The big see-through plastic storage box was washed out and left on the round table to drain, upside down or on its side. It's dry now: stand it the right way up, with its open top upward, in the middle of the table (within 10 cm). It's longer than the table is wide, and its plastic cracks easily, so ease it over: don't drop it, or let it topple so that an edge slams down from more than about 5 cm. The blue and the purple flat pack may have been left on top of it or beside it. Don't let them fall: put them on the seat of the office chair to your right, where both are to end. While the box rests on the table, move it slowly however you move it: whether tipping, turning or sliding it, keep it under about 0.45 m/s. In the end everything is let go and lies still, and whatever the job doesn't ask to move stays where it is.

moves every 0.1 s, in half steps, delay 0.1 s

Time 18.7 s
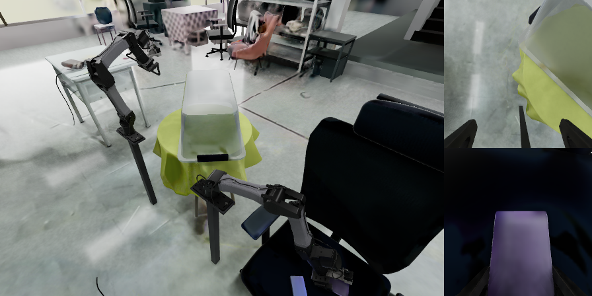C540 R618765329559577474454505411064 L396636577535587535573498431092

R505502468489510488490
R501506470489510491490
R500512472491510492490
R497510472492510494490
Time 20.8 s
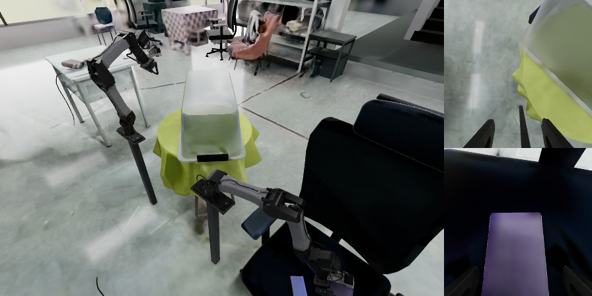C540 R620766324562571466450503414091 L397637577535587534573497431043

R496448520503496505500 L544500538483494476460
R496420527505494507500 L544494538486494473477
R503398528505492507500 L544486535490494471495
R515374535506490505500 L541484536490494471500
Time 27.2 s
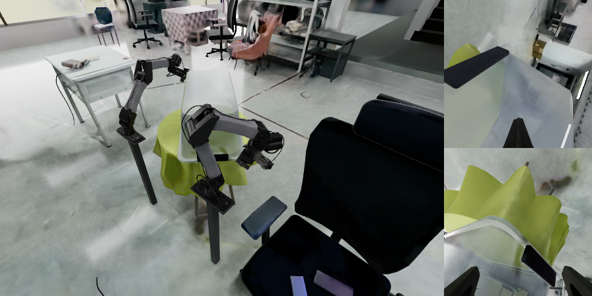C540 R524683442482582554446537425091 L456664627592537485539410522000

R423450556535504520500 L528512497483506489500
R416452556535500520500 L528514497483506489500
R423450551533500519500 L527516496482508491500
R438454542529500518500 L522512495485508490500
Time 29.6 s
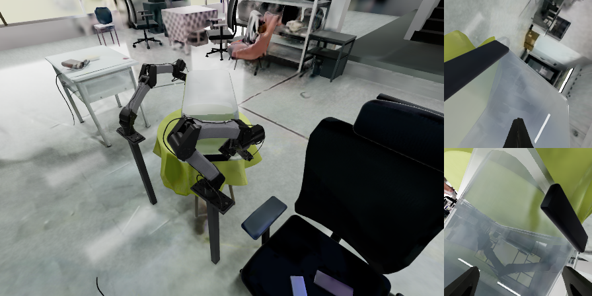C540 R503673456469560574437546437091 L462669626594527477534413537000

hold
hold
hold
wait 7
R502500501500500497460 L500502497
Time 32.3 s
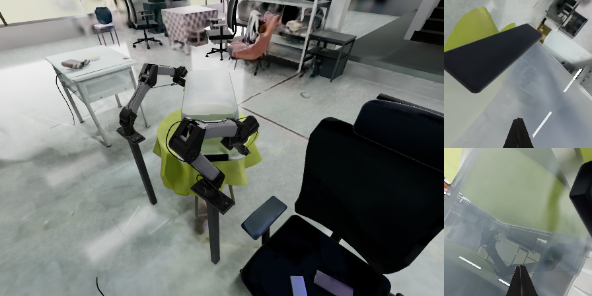C540 R501672466467558574437545437000 L461678615589532468543420541000

R512480520512498489500 L521422442498514490500
R512478520514498489500 L523422439495516491500
R512476523516496487500 L524420435495516491500
R512476523516496487500 L524420435495516491500
R512476523516496487500 L524420435495516491500
R512476523516498487500 L524420435495516491500
R512476523516498487500 L523420436495516491500
R514476521516498487500 L524420435495516491500
R514476521516496487500 L524420435495516491500
R514476521516496487500 L524420435495516491500
R512476523516496487500 L523420436495516491500
R520476524514498486500 L517420434492514491500
R525476526515500484500 L512420435489514494500
R537474530516502480500 L497422431486510499500
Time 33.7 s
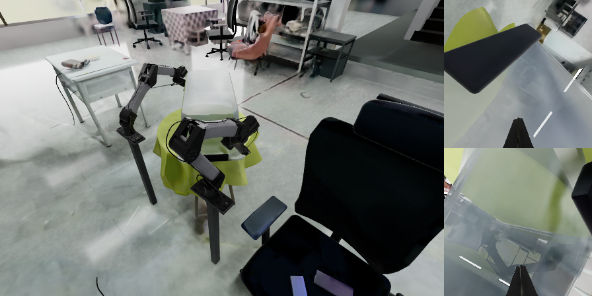C540 R501672466467558574437545437000 L461678615589532469543419540000

R551474536516504477500 L483424429480508502500
R563474543517504475500 L463424421474504507500
R575472550520506472500 L451428417468502510500
R584468555521506468500 L442430409464502512500
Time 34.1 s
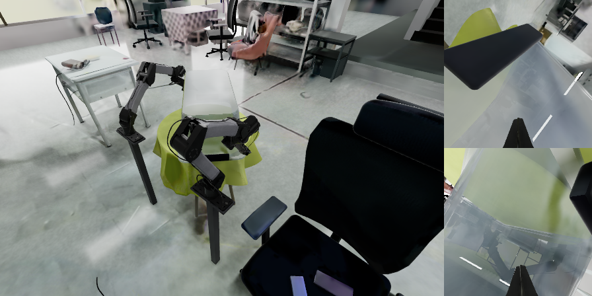C540 R502673467467559574436543437000 L456677613589535471545422544000

R500500500500500500500 L500500500500500500500
R500500500 L500500500500500500500
R492496494 L511498499
R495494496 L502488494
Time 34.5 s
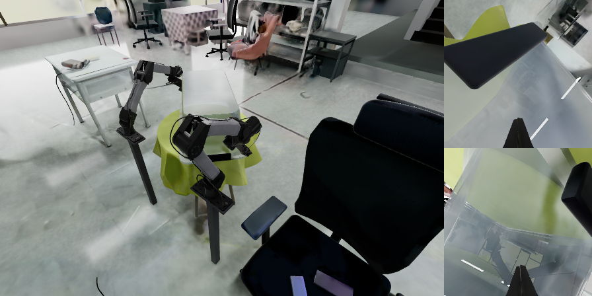C540 R503674467467560573435542437000 L453678612589536471546425547000

R495494496 L502484494
R497494497 L502484494
R497488500505498497500 L507472482496504499500
R497480503508498496500 L510458472493506499500
R502474507511498493500 L515446463490508497500
R505470509515496491500 L518434453487510497500
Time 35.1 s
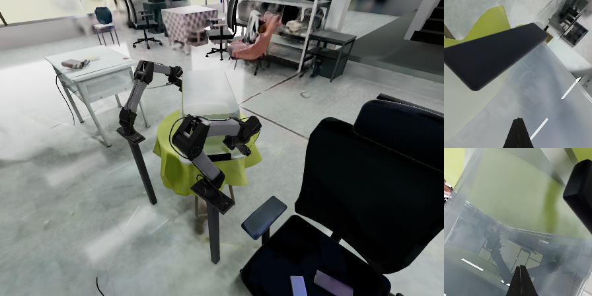C540 R503673467467559574435543437000 L453678612589536471546425547000

R511470512514498489500 L516428449485510496500
R517468514515500484500 L514426444485510496500
R522468518515500481500 L510430444485510496500
R528470520515502479500 L503430443485510496500
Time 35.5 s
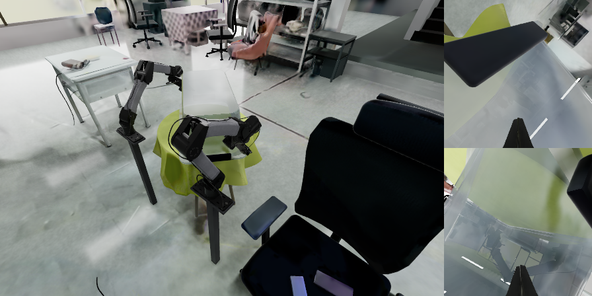C540 R503672467467558575436545438000 L453677612588536471547425548000

R534474522515504476500 L494432441484508497500
R541472526514506473500 L485432436483506499500
R549472532517506470500 L473434432482504501500
R557472538517506470500 L466436431480504502500
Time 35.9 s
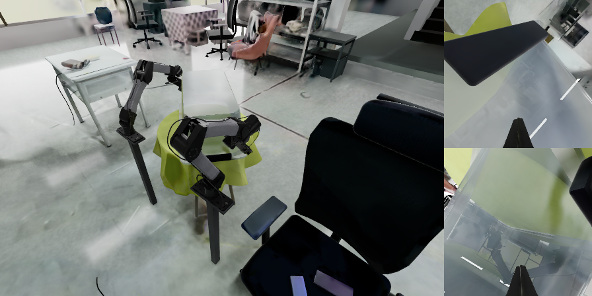C540 R504672467470559575437547438000 L451676611588537471547427549000

R562472545518506468500 L463440429479504504500
R566472548518506471500 L460446429478502505500
R571472552518506471500 L456448424474500507500
R573472556518506471500 L456452421472500509500
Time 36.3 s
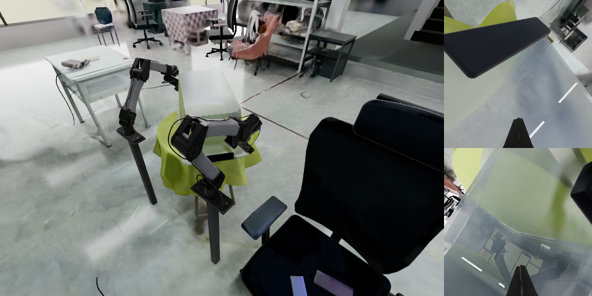C540 R507672469473559577438550440000 L446675609588539473547429552000

R573470556520504469500 L460456419471500510500
R570468557520504469500 L461458417471502510500
R567468560520502469500 L461460415470502512500
R565466560521502471500 L461462412470502512500
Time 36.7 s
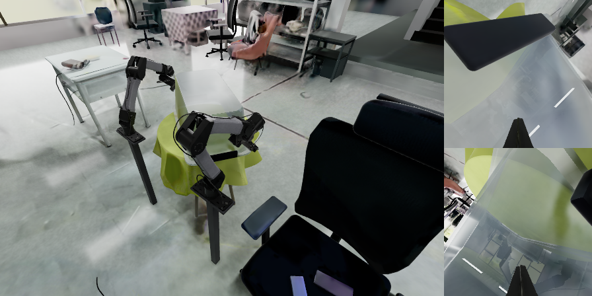C540 R513673473478559578439553442000 L439674607588541475547433557000

R562466563520500472500 L459464410470500512500
R558464565521498474500 L459466408470500512500
R552464566521496474500 L462468407470500512500
R547466566523496475500 L463470409470500512500
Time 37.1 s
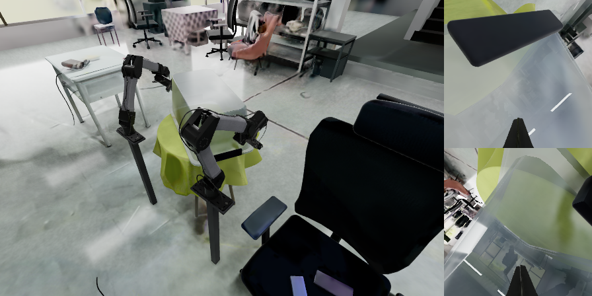C540 R520674478483558579441558444000 L431674602587543477547438562000

R543464568522494476500 L465470407470502512500
R539464570522492476500 L465472407470502512500
R535464572523490478500 L464472404470502512500
R529464572523490478500 L464472404472500513500
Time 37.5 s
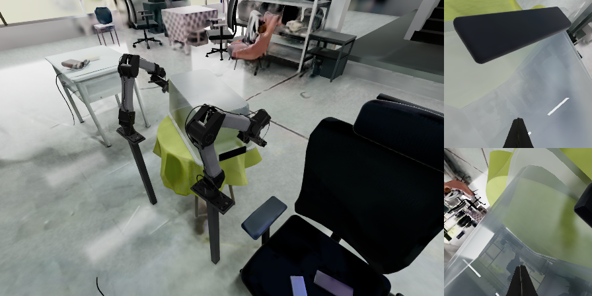C540 R526674483487558581444563446000 L426674598586546478547442566000

R525464574525488479500 L466472403472500513500
R521464573524486480500 L466474403472500513500
R516464575525484482500 L468474402473502511500
R512464577524482483500 L468476402471502510500
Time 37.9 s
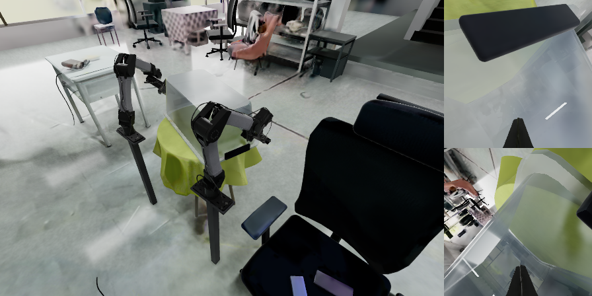C540 R531675487490556582447567448000 L421674593585548480547445569000

R507464578525482482500 L468476402473502511500
R503464579527480483500 L470478401473502511500
R497464580527478483500 L471478399474502510500
R494464580525478485500 L471478399474502510500
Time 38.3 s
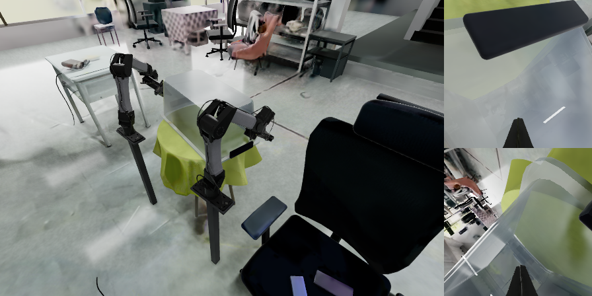C540 R537675494492553584451572450000 L415674587584551482547448572000

R486464568524478486500 L479478411474502507500
R480464566523478488500 L484478415474504507500
R475464562522476489500 L487480417474504507500
R476466565522476489500 L485480416475504505500
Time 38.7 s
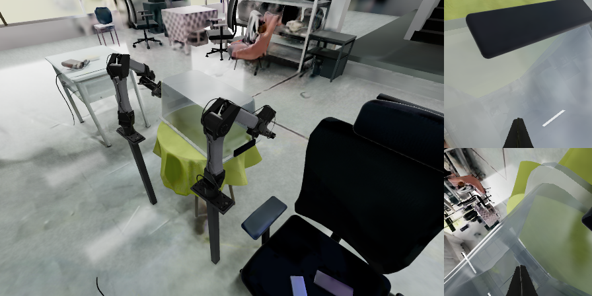C540 R540675498494551586454575452000 L412674583583553483547450573000

R471466561520476491500 L487480417475504505500
R468468559520476491500 L487480420475504505500
R466470558520476491500 L489480422473504504500
R466470558520476491500 L490480420473504504500
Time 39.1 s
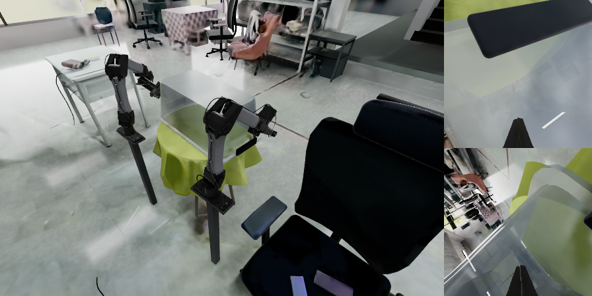C540 R541675501494549587456577453000 L411674581583554484547451573000

R465472556519476492500 L492480421473504504500
R462472554518474494500 L492480424473504504500
R460474550517476495500 L494480428475504503500
R456474544517476495500 L497480431475506503500
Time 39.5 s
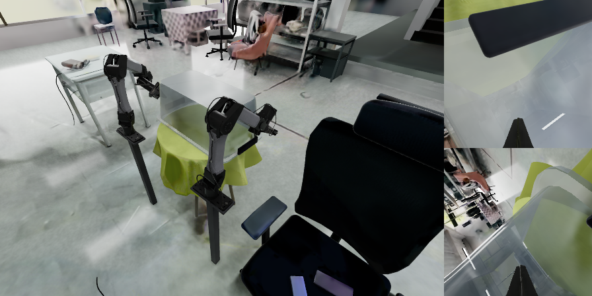C540 R543674504495547588458579455000 L410674579582555484547451574000

R456474542515476497500 L497480433475506503500
R454476540514476496500 L499480435475506503500
R454476540514476496500 L499480435475506503500
R454476540514476496500 L499480435475506503500
R454476540515476497500 L499480435475506503500
R454476540514476496500 L499480435475506503500
R462476534514478496540 L493480448479504501540
R469478529513480497540 L488480464482504501540
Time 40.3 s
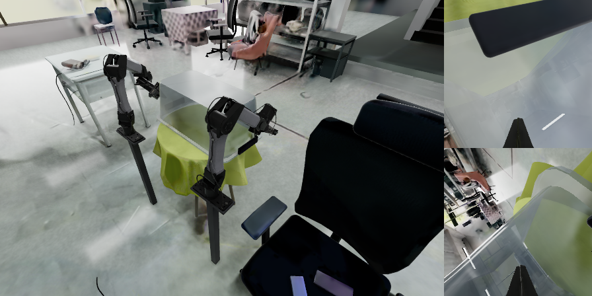C540 R543674504495547588458579455007 L409674579582555484547451574007

R482478516511482496540 L479482491487502500540
R490490500507484501540 L473484517493500499540
R496496489503488503540 L470488537500498497540
R510500478502494504526 L474486561511492493526
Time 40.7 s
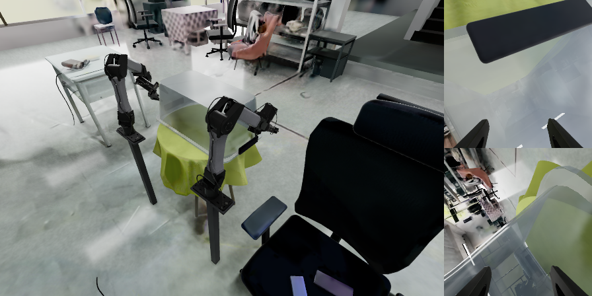C540 R543672504493545589461581456073 L407674581582554483547452574074

R527502470500500500510 L481482575519488492510
R539502465501504498500 L488480585524486489500
R549500462505508494500 L492474596530484485500
R550500461509508492500 L493470605532480482500
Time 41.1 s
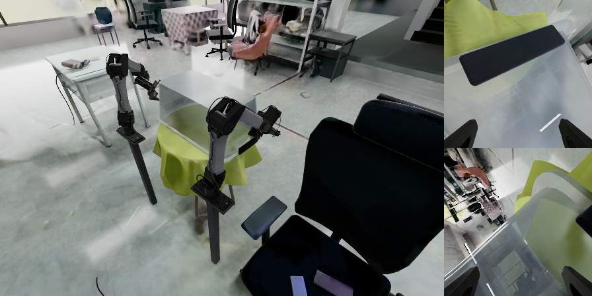C540 R547673499493545589458580457091 L404675593585553493541444572091

R546500465510508490500 L494466600531480484500
R550492466517508485500 L495460604534480481500
R556482466522508482500 L497454608535482479500
R551480472521506481500 L496454594532486480500
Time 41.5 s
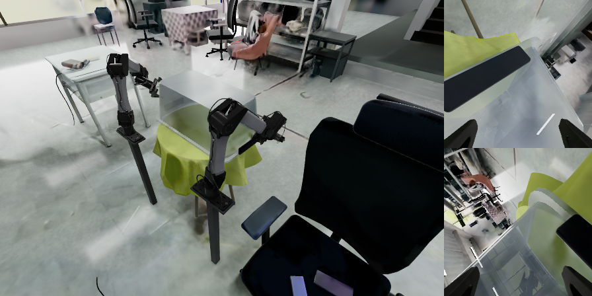C540 R552676492497542591454580462091 L404674607588547507530433568091

R551480472523506478500 L497454593535488479500
R550484471524506476500 L499454594539490477500
R545498470524504476500 L505466589542492477500
R543508473523504475500 L507478580542496480500
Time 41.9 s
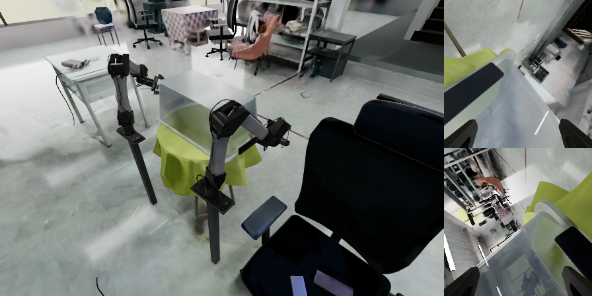C540 R557675487503535594456585470091 L405672617591538517521423561091

R531522484519502477500 L515502558539500483500
R519530492518500478500 L524520540538504485500
R510538503515498479500 L536538519536508488500
R505544507512496479500 L543544507539510490500
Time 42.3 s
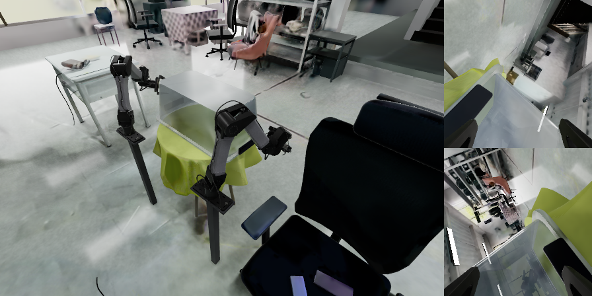C540 R559683484505528596460588476091 L407678625593528523514414548091

R508528509511498480500 L537520505533508494500
R503526513509496479500 L536516501535508492500
R497530516510496478500 L535518498539510490500
R485540521510494478500 L540532486540512491500
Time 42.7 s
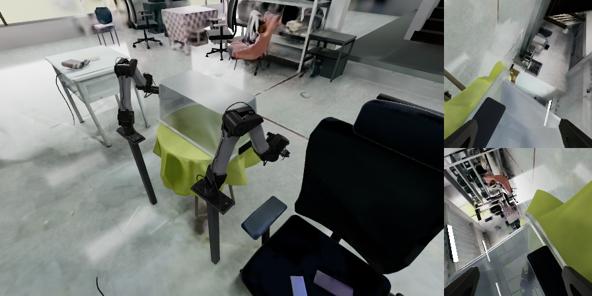C540 R559690484505527596462590477091 L412685624595523522513409539091

R478542524511494480500 L540538479538512492500
R488520521511496480500 L531512487533510491500
R496504520512498479500 L525496492536508491500
R501498521511500480500 L521490494534506489500
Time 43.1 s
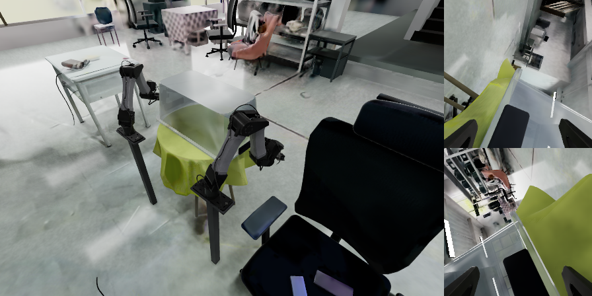C540 R554698486501525597465591477091 L418695619597518518512405530091

R496504520509500482500 L520496488530506491500
R496510517507502485500 L519500487525506492500
R502506510506504487500 L513492493521506494500
R507502508504506488500 L511486496519504495500
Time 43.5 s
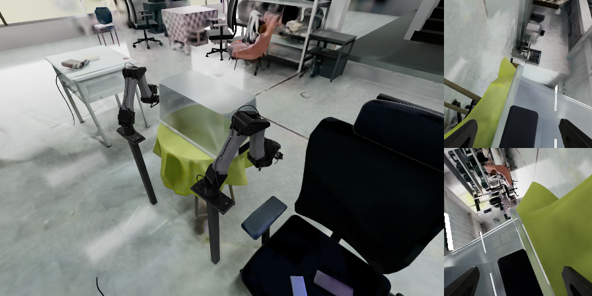C540 R551700489499522598469593479091 L420697616598513517510403520091

R508500509504506488500 L509488495518504497500
R505504509504506488500 L510494490517504495500
R505510509505506491500 L512500489515504497500
R504510508505506491500 L511502486514504496500
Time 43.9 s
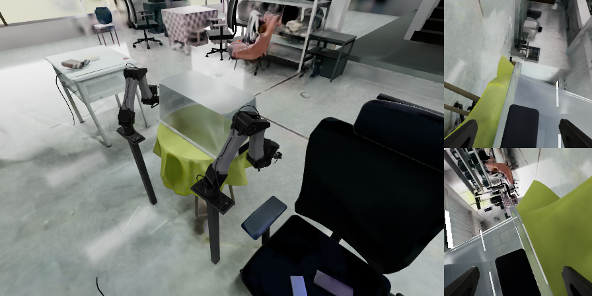C540 R550701490499521598471594480091 L421698614598511515508401515091

R508506506505506491500 L509494492514502496500
R511500506503506490500 L507490498513502497500
R513496506503506490500 L504488501511500499500
R515496504503506490500 L503488503510500498500
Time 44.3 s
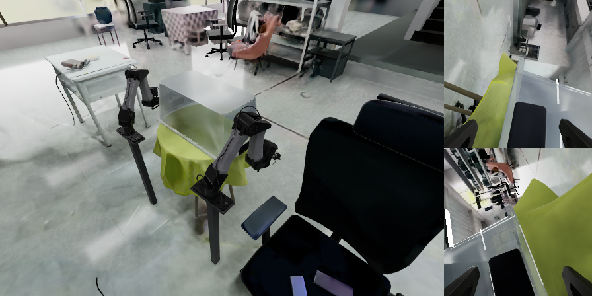C540 R549702490498520598471594480091 L422699613599509514508401513091

R515498504502506491500 L503488503508500499500
R515498504502506491500 L503488503508500499500
R512498504502506491500 L503492503506500499500
R509498502502504494500 L503492503506500499500
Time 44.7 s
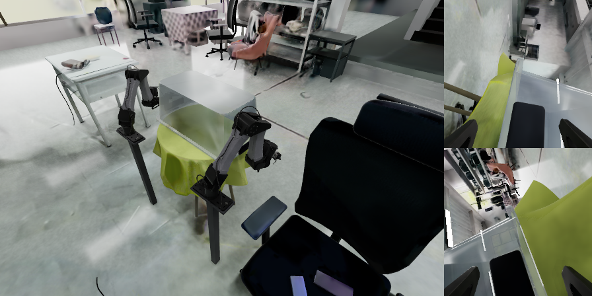C540 R550702491500520598472594481091 L422698613599509514507401511091

R506496502 L502492504
R504498501 L500494503
L500496503
L500496503
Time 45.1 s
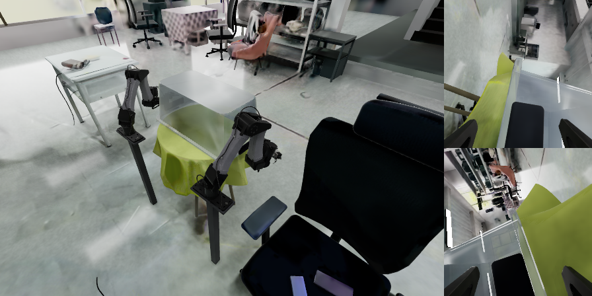C540 R551701491502519598475595482091 L422698613599508514507401510091

L500496503
L500496503
L500496503
L500496503
L500496503
L500496503
L500496503
L500496503
L500496503
L500496503
L500496503
L500496503
L500496503
L500496503
R494500508500496500500 L507496498
R486500517499494502500 L516496493502502501500
R474500525499490502500 L525496485502506501500
R466504526497488503500 L528496481500506500500
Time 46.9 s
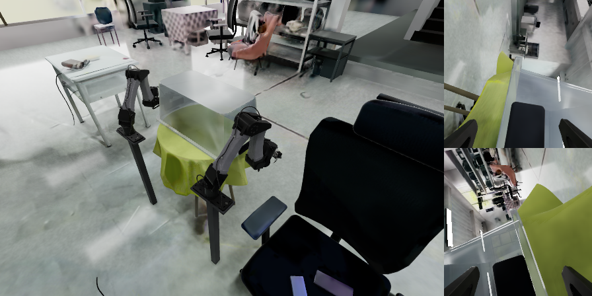C540 R551701492501518598476595482091 L424698612599508512507401509091

R466506524496490505500 L524496483500506500500
R475506518496492505500 L517498488
R479506514496494502500 L512498492
R483504512496494502500 L511498493500502500500
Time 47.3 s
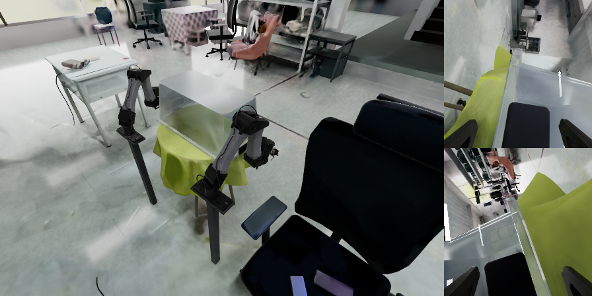C540 R546701496495519598476595481091 L428697608599508508508401508091

R481504511496494502500 L510496490
R481502511 L510496490
R481500511498494499500 L512496489498502499500
R485500509 L508496493
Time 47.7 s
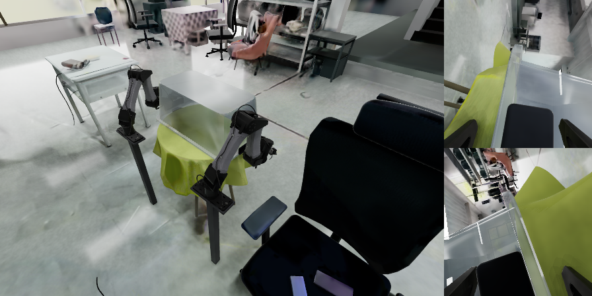C540 R543702498492520598475595479091 L430697607599508506508401508091

R492500504 L504498495
R496500502
hold
hold
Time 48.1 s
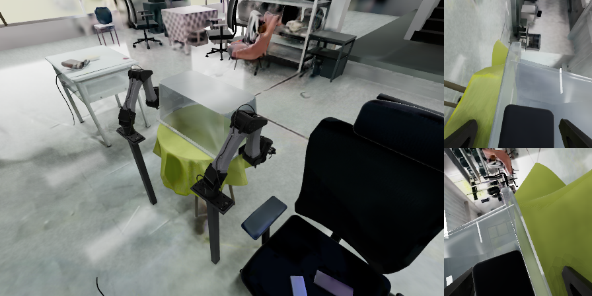C540 R542702498491520598476595479091 L431697606600508505508401507091

hold
hold
hold
hold
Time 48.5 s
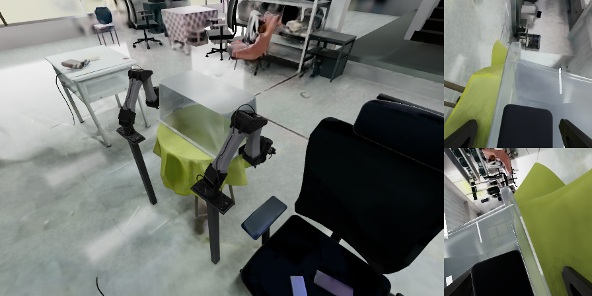C540 R542702498491520598476595478091 L431697606600508506507401508091

hold
R500496500
R502496501
R502494501
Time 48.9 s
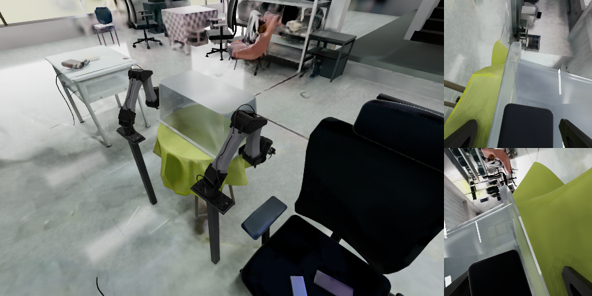C540 R542702498491520597476595478091 L431697606600508506507401508091

R502494501
R502494501
R502494501
R502494501
R502494501
R502494501
R502494501
R500496500
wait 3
R500498500502500501460 L498500499500500500460
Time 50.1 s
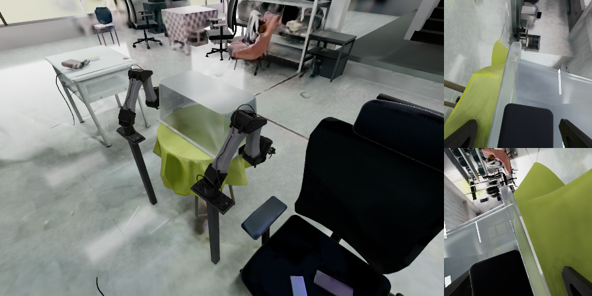C540 R542702498491520597476595478091 L431697606600508506507401508091

R500498500502500501460 L500500500500500500460
R498504499497500503460 L499500502500500500460
R495508496498502512460 L499500502497500500460
R495508496497502513460 L499500502497500500460
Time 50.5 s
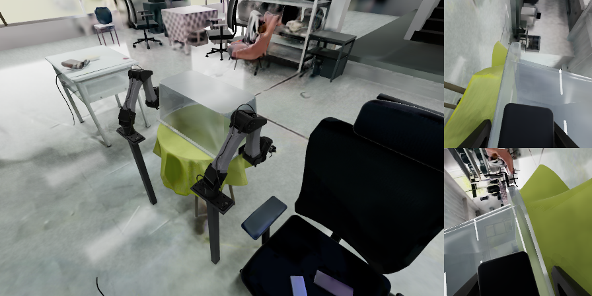C540 R543701499491519598482596480068 L431697606599508507507400506061

R495508496497502513460 L500500500496502502460
R495508496497502513490
R495508496497502513490
R495508496497502513490
R495508496497502513490
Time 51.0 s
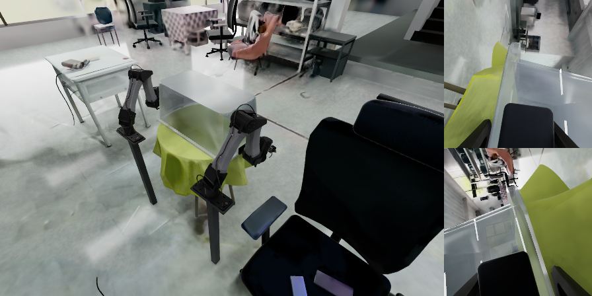C540 R543701499491519598482596480068 L431697607599508507508400506060

R497508497498502512490
R497508497497502510490
R500508497497502510490
R500508497497502510490 L498500496
